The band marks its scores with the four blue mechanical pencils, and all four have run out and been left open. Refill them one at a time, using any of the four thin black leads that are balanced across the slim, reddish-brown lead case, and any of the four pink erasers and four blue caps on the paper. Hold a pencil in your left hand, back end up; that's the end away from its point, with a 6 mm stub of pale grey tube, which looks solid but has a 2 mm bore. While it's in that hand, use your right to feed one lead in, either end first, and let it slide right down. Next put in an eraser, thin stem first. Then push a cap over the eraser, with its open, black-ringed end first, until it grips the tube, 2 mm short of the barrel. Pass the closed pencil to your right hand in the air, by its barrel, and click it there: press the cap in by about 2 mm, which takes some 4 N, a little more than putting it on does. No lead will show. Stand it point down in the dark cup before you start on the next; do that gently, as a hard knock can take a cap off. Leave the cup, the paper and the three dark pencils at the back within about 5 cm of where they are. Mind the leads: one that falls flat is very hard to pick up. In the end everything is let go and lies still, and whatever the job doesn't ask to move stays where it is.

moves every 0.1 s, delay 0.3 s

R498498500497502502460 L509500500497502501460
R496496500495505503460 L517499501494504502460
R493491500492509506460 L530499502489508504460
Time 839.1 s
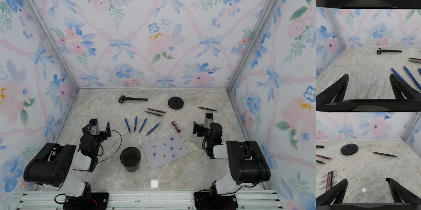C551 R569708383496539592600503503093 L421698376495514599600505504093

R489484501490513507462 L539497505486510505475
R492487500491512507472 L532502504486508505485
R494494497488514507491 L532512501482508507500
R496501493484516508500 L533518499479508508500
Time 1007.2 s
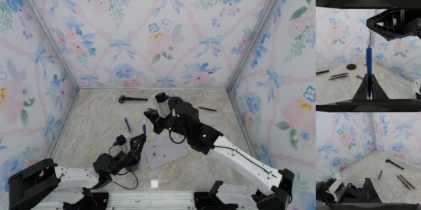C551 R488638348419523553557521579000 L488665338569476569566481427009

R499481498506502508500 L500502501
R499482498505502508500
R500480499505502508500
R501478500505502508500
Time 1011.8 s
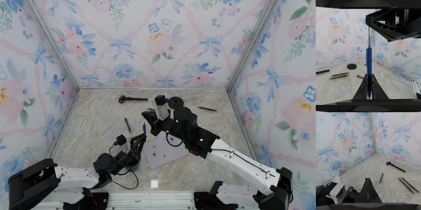C551 R486638347419518555558522578000 L488666339568477569567480428009

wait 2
R500503499
R500505498
R500509498
R501511497
R501512496 L500498499
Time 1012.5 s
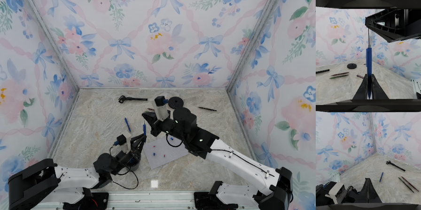C551 R486639347419518555558522578000 L488666339568478570567480428009

R501507496 L500498499
R501502497 L500498499
R501502498 L500498499
R501501498500500500518 L500498499
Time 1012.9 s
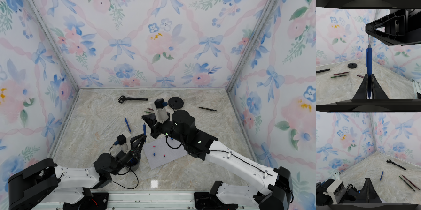C551 R486643347418518555558522579000 L487666339568478570567480429009

R501501498500500499518 L500498499
R501500498500500500510
R501498498 L501504501
R501497498 L501505501
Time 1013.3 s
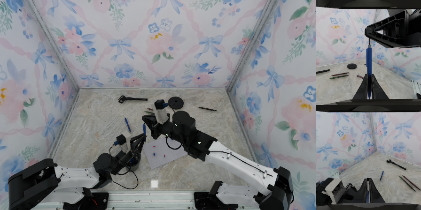C551 R486644346419519555558522578017 L487665339568475569566480428009

R501497498 L501505501
R504497496499501499500 L501505501
R507496494498502498500 L501505501
R515496490494504496500 L500505501
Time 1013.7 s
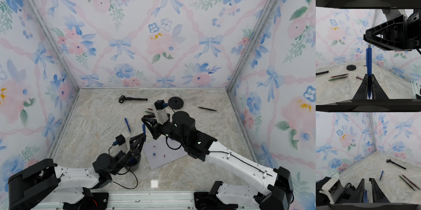C551 R486644347419519555558522578017 L487664338568475569566480427009

R521495488491506495500 L500503501
R531499485487509493500 L500502501
R537505484484511492500
R530509488486509492500
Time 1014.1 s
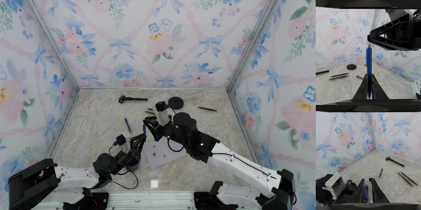C551 R490644343422526557562524575017 L488665339568477569566481428009

R529522491484509491500
R528531492482510489500
R523527494485509491500
R523529496484510491500
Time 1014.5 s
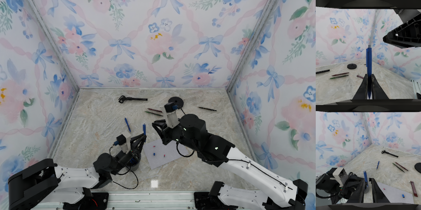C551 R499645339428536559569528567017 L487666339568477569567480428009

R522532497483511491500
R518526498486509493500
R517531500485510492500
R516537501484511491500
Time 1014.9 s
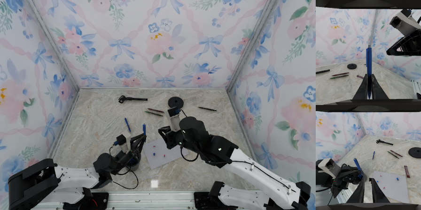C551 R505655337437553557577530556017 L487666339568477569567480428009

R513533503486510492500
R513539504485511490500
R514544504483512489500
R512538504485510491500
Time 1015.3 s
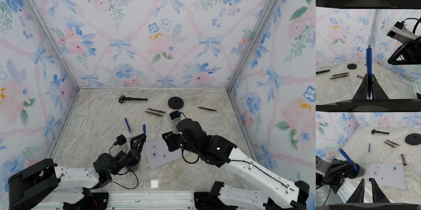C551 R509663336446565554583532545017 L487666339568477569567480428009

R512542503484511490500
R511543503483511490500
R509536502486509492500
R509541502484510490500
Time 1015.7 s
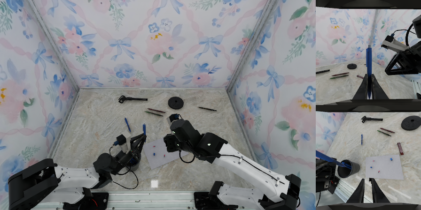C551 R511675337458578547590529532017 L487666339568477569567480428009

R508542501483511490500
R506536501485510492500
R506538501484510492500
R505538501483511492500
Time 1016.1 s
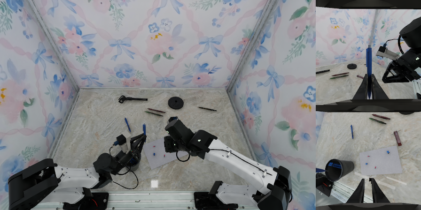C551 R513686337469586540595525521017 L487666339568477569567480428009

R504533500485509492500
R502536500484510491500
R500534500484511492500
R499527502486510494500
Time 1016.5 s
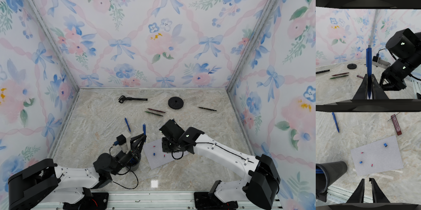C551 R514699338481594528598517509017 L487666339568477569567480428009

R500527501486510494500
R500523500487509494500
R499522500488508494500
R500521499489507495500
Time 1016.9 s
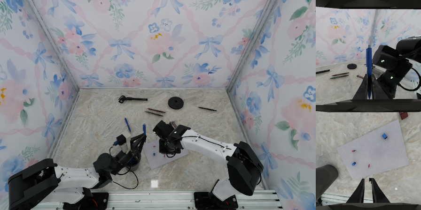C551 R513709338490598517599510499017 L487666339568477569567480428009

R502515498491506496500
R502511498492506496500
R501509499492505496500
R502510499492505496500
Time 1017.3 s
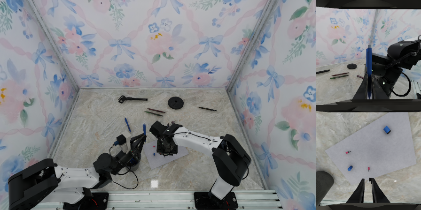C551 R512715338495599509600505493017 L487666339568477569567480428009

R503511498492505496500
R504511497492505496500
R503510498492504496500
R504508498493504496500
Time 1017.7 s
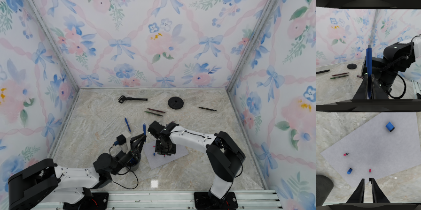C551 R511718339497600506599504490017 L487665339568477569567480428009

R504506498494503496500
R505503497495503497500
R506502497495502497500
R506502497496502497500
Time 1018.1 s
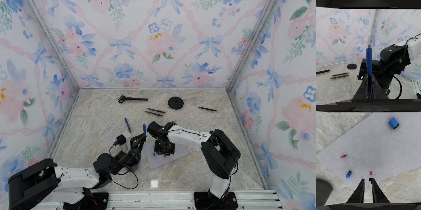C551 R510720339498600503599502487017 L487665339568477569567480428009

R506502497496502497500
R505503498496501498500
R504502498497501498500
R502501499
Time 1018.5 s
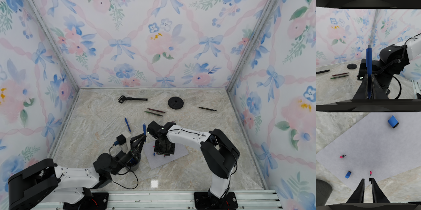C551 R510720339499600501599501486017 L487665339568477569567480428009

hold
hold
hold
hold
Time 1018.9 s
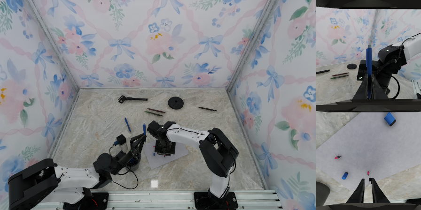C551 R512721338501600499599499485017 L487665339568477569567480428009

R500503502
R501505505
R501508505500499500500
R500510505
R499508504
R499508503501498501500
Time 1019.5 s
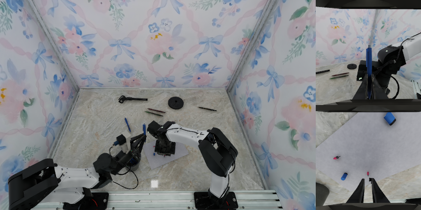C551 R512722339502600498599497485017 L487665339568477569567480428009

R500509502
R501510501
R502511499
R503510499
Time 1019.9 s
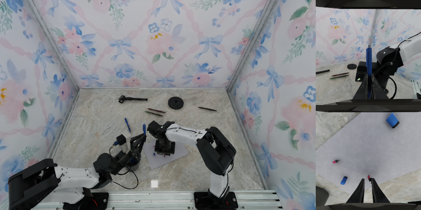C551 R511723340501600498599499485017 L487665339568477569567480428009

R503509499
R503508499
R503507499
R503506498
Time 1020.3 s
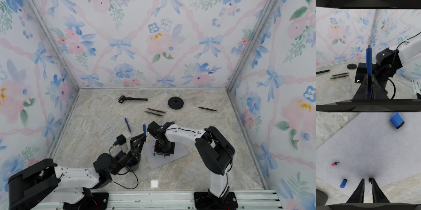C551 R511725340501600499599499485017 L487665339568477569567480428009

R503505498
R504505498
R504505498
R503504499
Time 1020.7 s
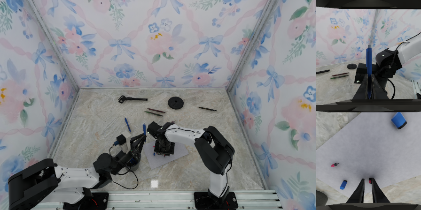C551 R511726340501600499599499485017 L487665339568477569567480428009

R501502500
R502502500
R502502499
R502502499
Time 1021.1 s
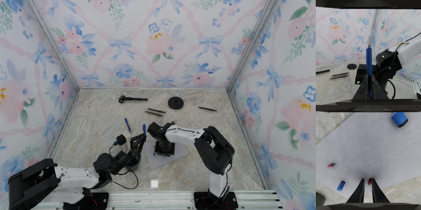C551 R511726340501600498599499486017 L487665339568477569567480428009

R502501499
R502501499
R502501499
R502501499
R502501499
R502501499
R502501499
R502500499
R502500499500500500482
R502500499500500500482
R503501499500500499495
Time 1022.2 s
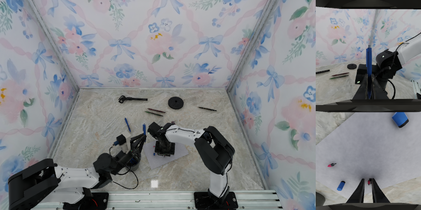C551 R511726340501600498599499486017 L487665339568477569567480428009

R503501499
R503500499
R503500499
R503500499
